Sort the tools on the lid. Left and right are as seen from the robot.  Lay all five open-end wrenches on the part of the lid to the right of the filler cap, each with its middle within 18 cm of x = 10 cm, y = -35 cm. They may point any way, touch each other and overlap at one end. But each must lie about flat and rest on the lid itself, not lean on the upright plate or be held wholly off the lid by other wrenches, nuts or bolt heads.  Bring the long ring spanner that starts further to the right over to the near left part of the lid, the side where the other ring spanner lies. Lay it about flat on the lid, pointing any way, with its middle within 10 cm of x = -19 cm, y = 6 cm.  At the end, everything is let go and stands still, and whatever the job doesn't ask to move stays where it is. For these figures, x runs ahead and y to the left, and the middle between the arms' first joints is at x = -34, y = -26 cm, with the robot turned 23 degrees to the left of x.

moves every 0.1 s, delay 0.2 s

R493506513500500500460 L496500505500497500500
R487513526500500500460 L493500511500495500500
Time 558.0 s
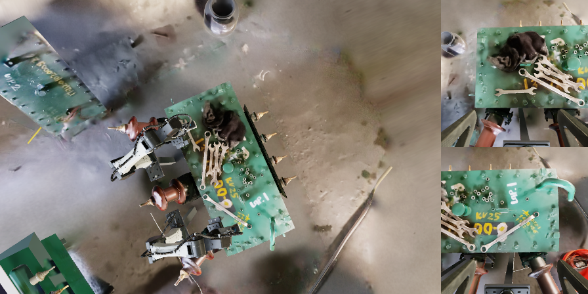C587 R496922174545587519539500408094 L447921288546586521541501409094

R477521547500497500471 L484500521500490500500
R473521556500496497491 L476500530500485500500
R473521562500490497495 L468500536500481500500
R475523563500485498500 L464500536500479500500
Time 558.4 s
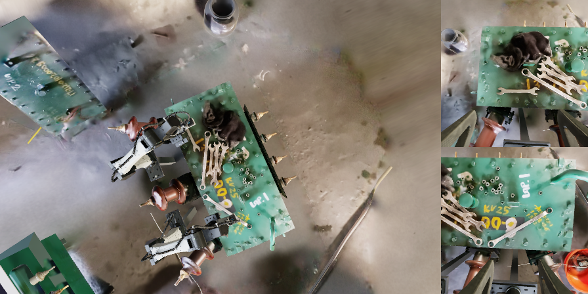C587 R488931188536591522549502413047 L443921294544586526550501413094

R478524564499480499500 L460500535500479500500
R478528568498474500500 L458500533500478500500
R478531572496469501500 L458500529500480500500
R475532574495465502500 L460500525500481500500
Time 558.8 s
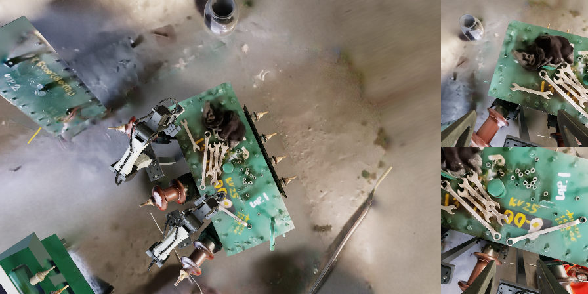C587 R476940209527592527569502428047 L430921306536586536569501428094

R472531576495460502500 L468500518500485500500
R470528579495457502500 L476500512500489500500
R468522582497455501500 L487500506500494500500
R466521582498454501500 L493500503
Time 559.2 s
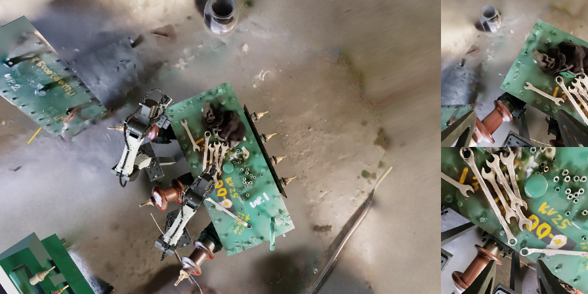C587 R468954231512597523591499458047 L419921313529586542581501442094

R464524580497455501500 L497500501
R463528577495456501500 L497500501
R463535571494458501500 L498500501
R461541562492460500500
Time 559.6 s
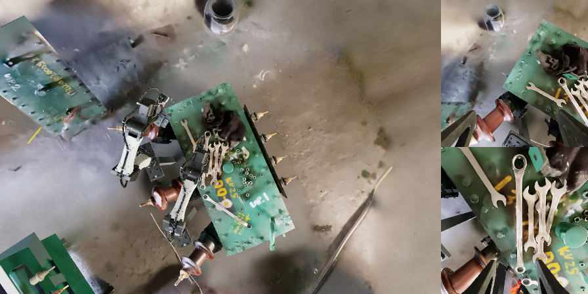C587 R459963259502598522600498500047 L418921314528586542583501444094

R466547542490466501500
R471550530490471500500
R479548512491481501500
R486546503493488502500
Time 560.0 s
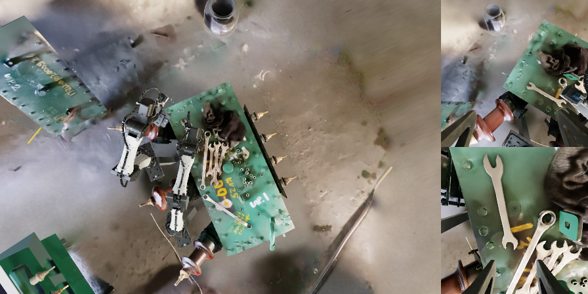C587 R450978280497598517594497535047 L417921314528586542583501444094

R491539498496493502500
R494538499498496502500
R494536501499497502500
R495530504500497502500
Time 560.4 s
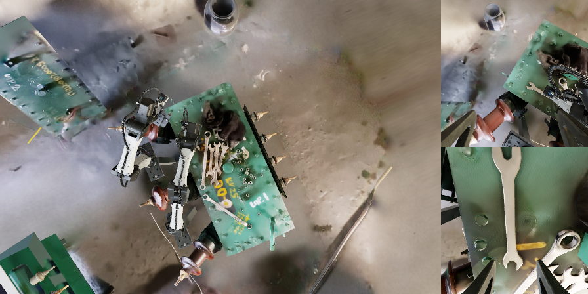C587 R447990279496599510591500542047 L417921314528586543583501444094

R495526505501497502500
R494526503500497502500
R494526500498497502500
R494523499498497502500
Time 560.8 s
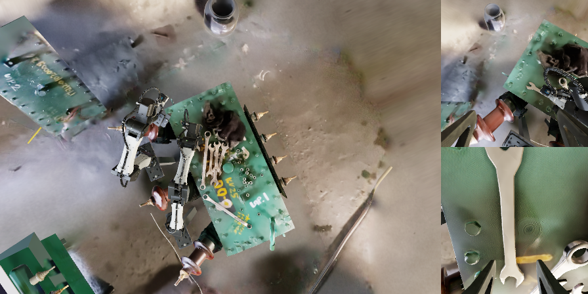C587 R448995280496599512591499542047 L417921314528586543583501444094

R494522499498497502500
R494520497498497502500
R494517498498497502500
R494515497497498502500
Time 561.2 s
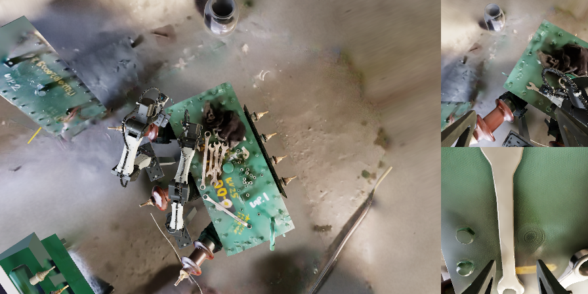C587 R448999281496599513591498542047 L417921314528586543583501444094

R494513498497498502500
R494513497497498502500
R494512497497498502500
R494512497497498502500
R494512497497498502500
R494511497498498502500
R494511497497498502460
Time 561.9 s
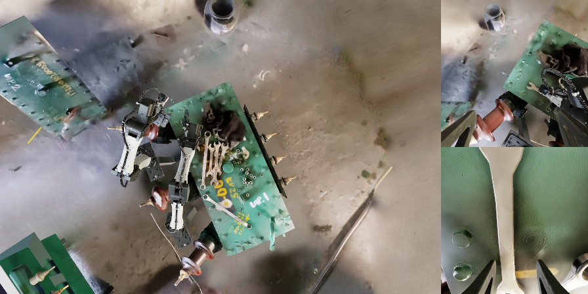C587 R448999281496599513590498543047 L417921314528586543583501444094

R494511497497498502460
R497511497497499501472
R500511497498500500485
R500511497498500500485
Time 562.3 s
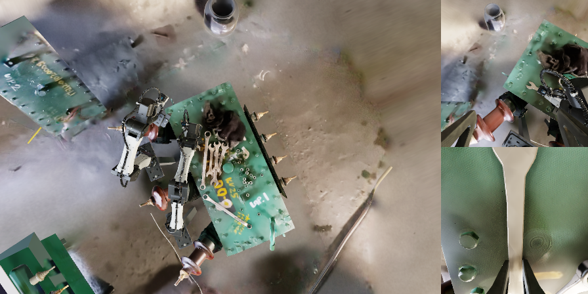C587 R446999281494599513590500544015 L417921314528586543583501444094

R500511497498500500485
R500488497
R500466497
R502441494
R504419489
R511418471498505500490
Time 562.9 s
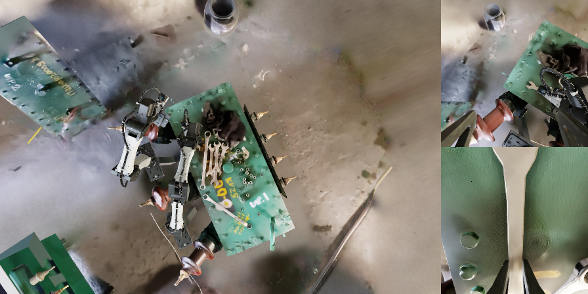C587 R446995282494599513590500544015 L417921314528586543583501444094

R518424453496509500490
R528438429495519501490
R540441417498529500490
R547452411502538499490
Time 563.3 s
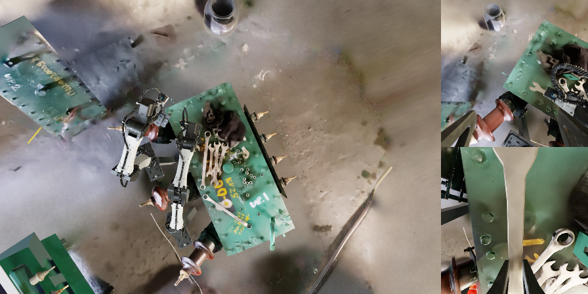C587 R448980275494599510591502540015 L417921314528586543583501444094

R550462420506543496490
R550474425508547494490
R551481429507550493490
R552483429507552492490
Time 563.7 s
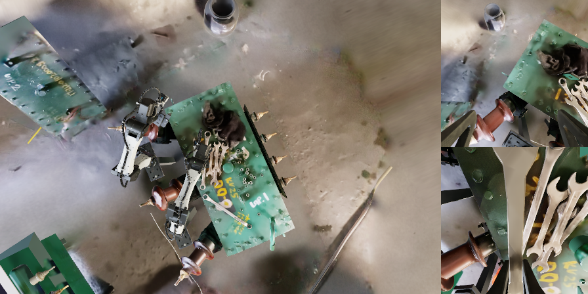C587 R461973244493600505600507502015 L417921314528586543583501444094

R554482428506554491490
R553483425505554491490
R552484423504554491490
R551486421503553491490
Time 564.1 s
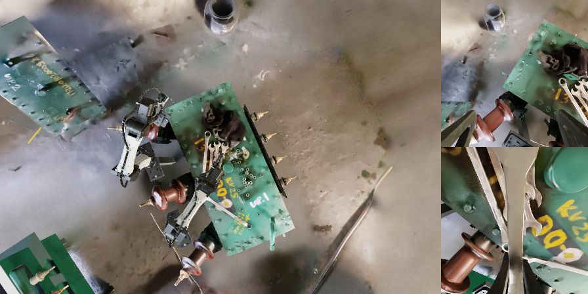C587 R475973219498600507587505452015 L417921314528586543583501444094

R549487419501552491490
R548488418500549492490
R547488417500546492490
R546493417499542492490
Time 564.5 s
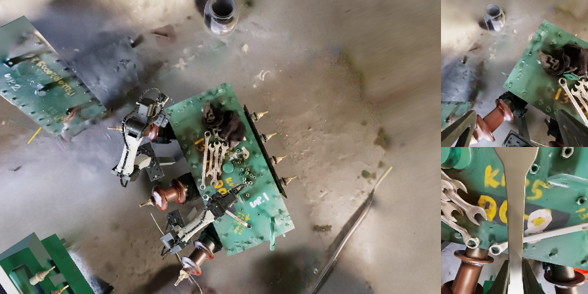C587 R490974194503600506549504413015 L417921314528586543583501444094

R545497417498538492490
R540511426497528493490
R538524434497520495490
R530534455497510494490
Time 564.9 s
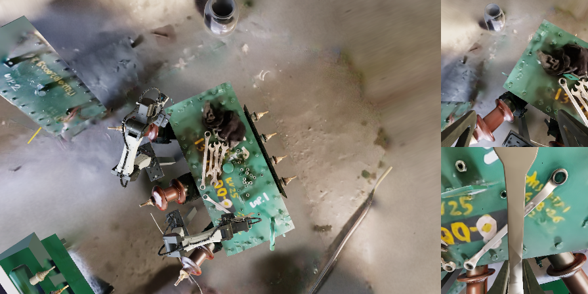C587 R503975168507600504509504400015 L417921314528586543583501444094

R521541470497503494490
R513538484497499494490
R512532490497499493490
R514522493497499492490
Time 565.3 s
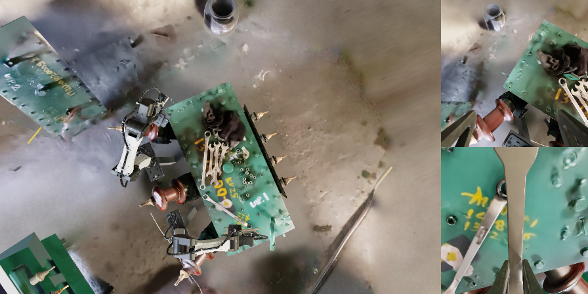C587 R507991157505600503499503400015 L417921314528586543583501444094

R513516493497500492490
R509513493497501494490
R503514493497501497490
R498514493497501500490
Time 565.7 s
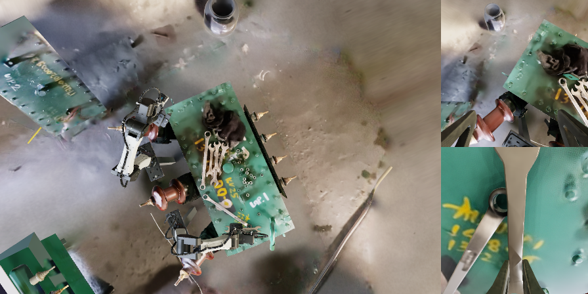C587 R511997157512599503501503400015 L417921314528586543583501444094

R496514492497501501490
R493513492497501502490
R491512492497501503490
R491512493497501503490
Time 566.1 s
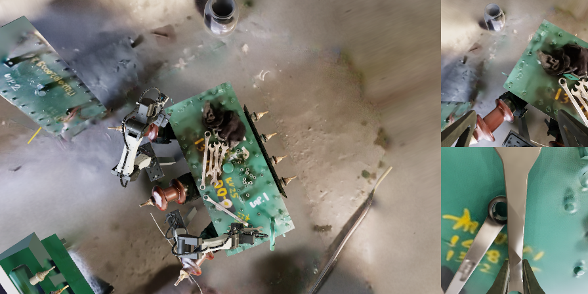C587 R512998157515599503501503400015 L417921314528586543583501444094

R491512492497501503490
R492512492497501503490
R492512492497501503490
R491512492497501503490
R492512493497501503490
R492503492497501503516
R491494492497501503516
R491480494497501503514
R492463495497501501500
R486451508497509499500
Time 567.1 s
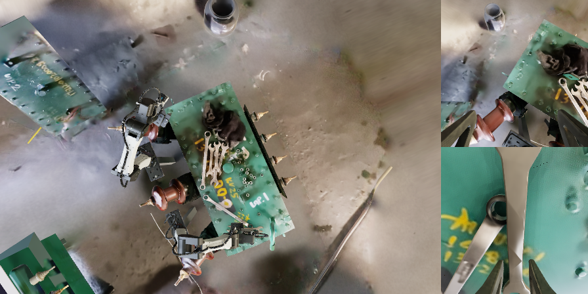C587 R512999157513599503501503400030 L417921314528586543583501444094

R481444520497517497500
R468450539496531495521
R459460550496542495521
R457478547495546496511
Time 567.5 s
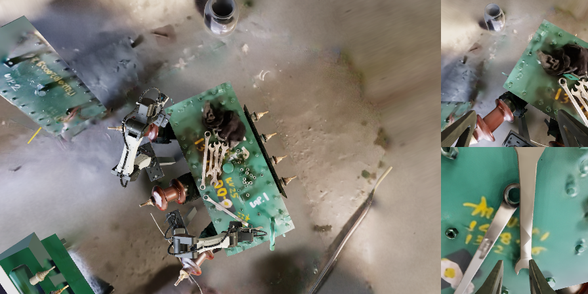C587 R508988165514599502493503400039 L417921314528586543583501444094

R456493536495548498500
R467511514494541499500
R478522501494533497500
R490527490494523497500
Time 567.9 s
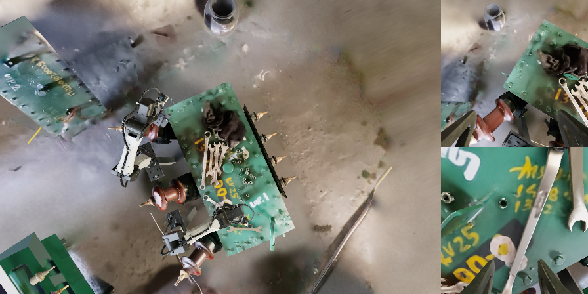C587 R496986186514599497462503407050 L417921314528586543583501444094

R500528489495516495500
R507521493497510493500
R509516494497506492500
R509510495497504493500
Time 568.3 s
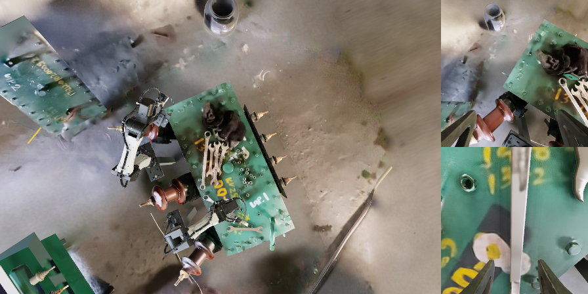C587 R491997185509599492447498415050 L417921314528586543583501444094

R508508494497503494500
R507505494497503494500
R506507493496503495500
R505507493496503495500
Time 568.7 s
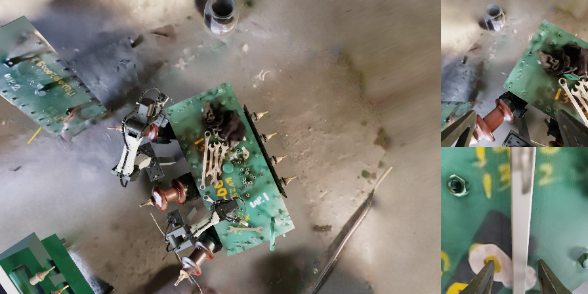C587 R492999185511599492446499416050 L417921314528586543583501444094

R503507492496503496500
R503507492496503496500
R503507491496503496500
R503507492496503496500
R503507492496503496500
R503507492496503496500
R503507491496503496500
R503507492496503496460
R503507492496503496460
